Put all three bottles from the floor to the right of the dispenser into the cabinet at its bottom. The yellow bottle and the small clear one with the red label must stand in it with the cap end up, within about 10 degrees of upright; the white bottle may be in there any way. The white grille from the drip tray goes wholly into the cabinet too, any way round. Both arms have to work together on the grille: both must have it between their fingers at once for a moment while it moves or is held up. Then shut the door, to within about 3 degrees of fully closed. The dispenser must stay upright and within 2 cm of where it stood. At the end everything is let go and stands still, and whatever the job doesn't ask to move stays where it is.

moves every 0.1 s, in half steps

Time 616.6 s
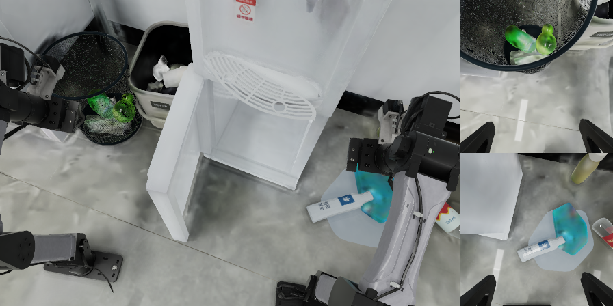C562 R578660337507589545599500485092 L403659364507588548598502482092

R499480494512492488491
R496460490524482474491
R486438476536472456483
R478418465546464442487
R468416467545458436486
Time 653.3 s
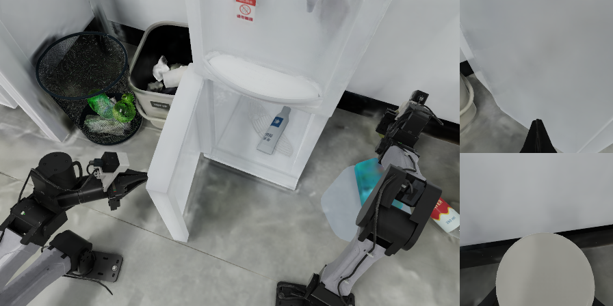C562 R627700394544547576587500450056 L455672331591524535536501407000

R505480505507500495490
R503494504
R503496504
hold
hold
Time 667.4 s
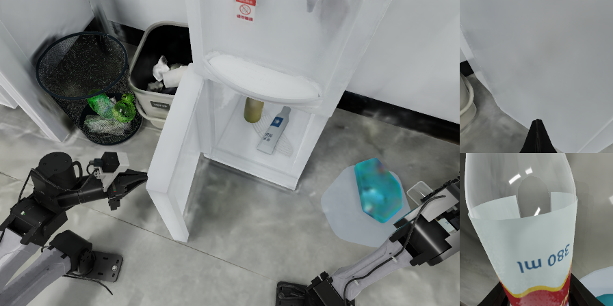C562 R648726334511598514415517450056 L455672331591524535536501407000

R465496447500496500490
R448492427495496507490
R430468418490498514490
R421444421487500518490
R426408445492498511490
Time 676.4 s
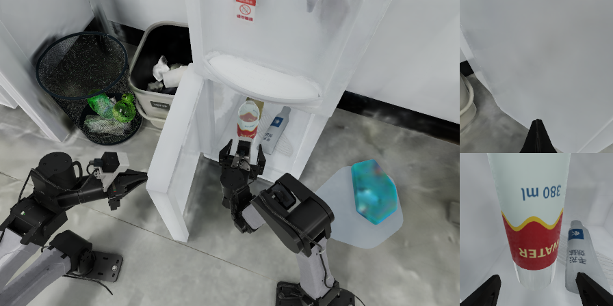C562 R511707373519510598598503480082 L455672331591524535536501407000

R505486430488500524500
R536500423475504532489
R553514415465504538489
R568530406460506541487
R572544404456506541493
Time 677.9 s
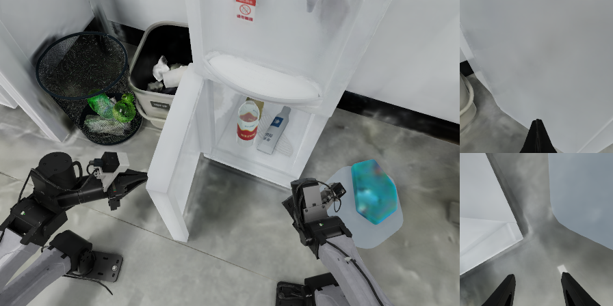C562 R551717331508585552555540427049 L455672331591524535536501407000

R537520452436536541492
R532520448433536537495
R527514453434534529495
R524506462435532522500
R517502479446522515500
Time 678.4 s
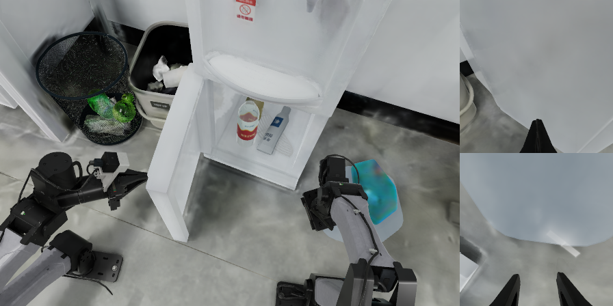C562 R559724326499599512528512405041 L455672331591524535536501407000

R513500490459514507500
R505494495474506504500
R504490499484504501500
R504486497490502502500
R503486495492502501500
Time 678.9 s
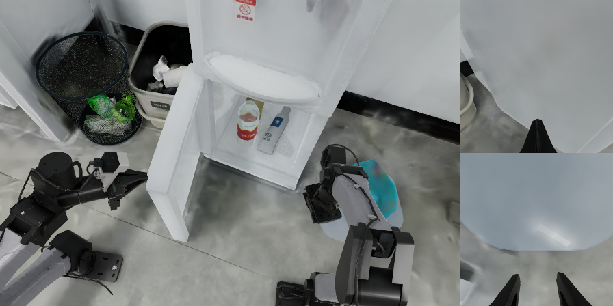C562 R561725327497600500524501403041 L455672331591524535536501407000

R503486493494502501500
R503486491494502501500
R503486491494502501500
R503486491494502501500
R501488492
R499492494
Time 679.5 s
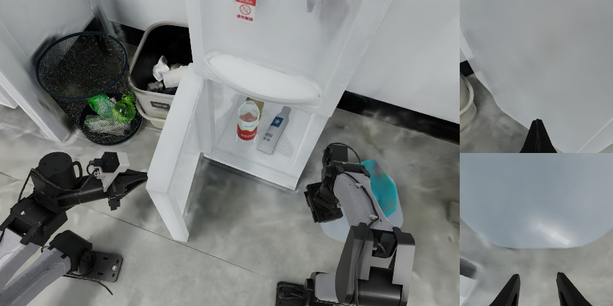C562 R561724327497600499523500403041 L455672331591524535536501407000

R499496494
hold
hold
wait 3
R502520514506500499500
R504540528512500498500
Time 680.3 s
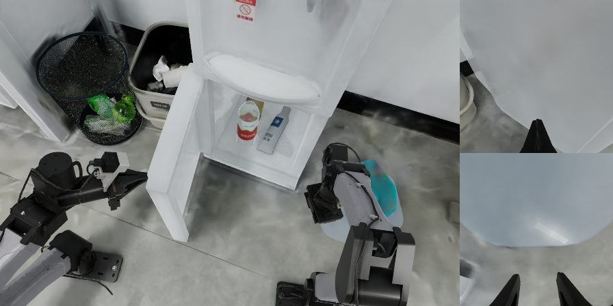C562 R561724326496600498523498403041 L455672331591524535536501407000

R503550522510500498500
R501554508504500499500
R499544494500500500500
R498536490500500500500
R507528493500494500500
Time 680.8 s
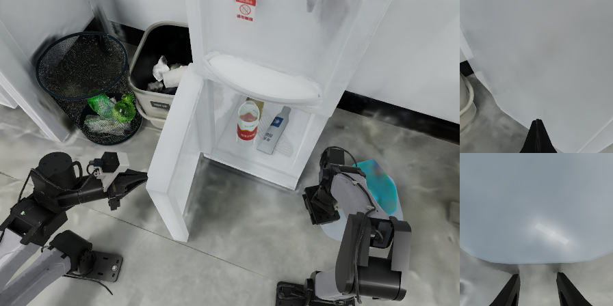C562 R561730327496600497523498403041 L455672331591524535536501407000

R517522495502490500500
R524518498502488500500
R524516498504486499500
R520514497502486500500
R520514497502486498500
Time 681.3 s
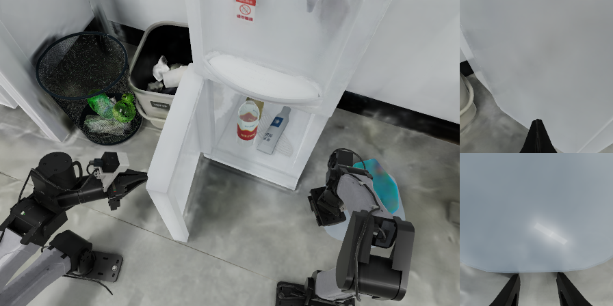C562 R565731326496600497525498403041 L455672331591524535536501407000

R522514497502484498500
R521514495502484498500
R523514494502488498500
R521512495502490498500
R515512496502492498500
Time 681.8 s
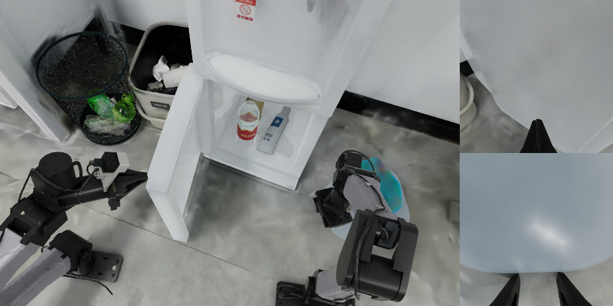C562 R569731325496600497528498404041 L455672331591524535536501407000

R510512496502492498500
R504512499502492498500
R504512497502492498500
R504512499502494498500
R504512499502494498500
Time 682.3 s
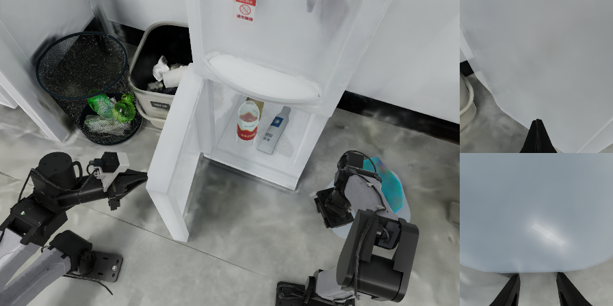C562 R569731325496600497529498404040 L455672331591524535536501407000

R502512500
R502512498
R502512498
R501512494
R501510494
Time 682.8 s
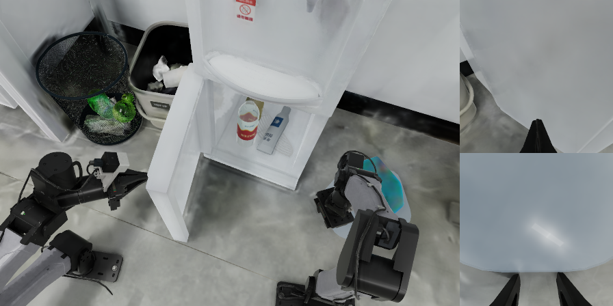C562 R569731325496600497531499405040 L455672331591524535536501407000

R501510494
R501510494
R490488475492502499500
R481464454484504502500
R483440472495494497508
R490416487507486493508
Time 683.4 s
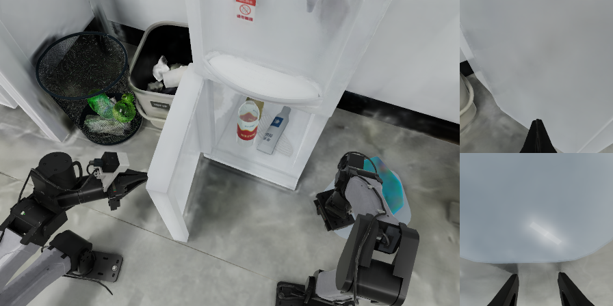C562 R568728323495600496532497405045 L455672331591524535536501407000

R495398507528468483510
R501388516543456475506
R499388504548446468508
R499394496549444464505
R498410484546444458507
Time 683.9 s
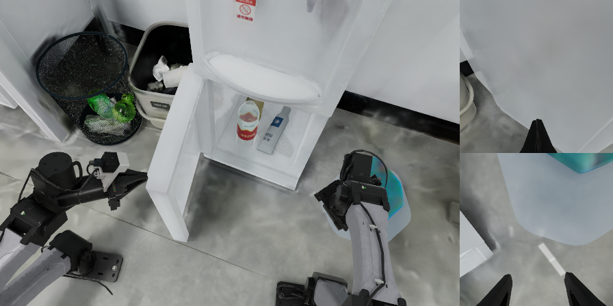C562 R568707326508595529557519420058 L455672331591524535536501407000

R496424476542444457505
R494428477541446453508
R495424481543446451505
R496422485544448446507
R496420488546450444505
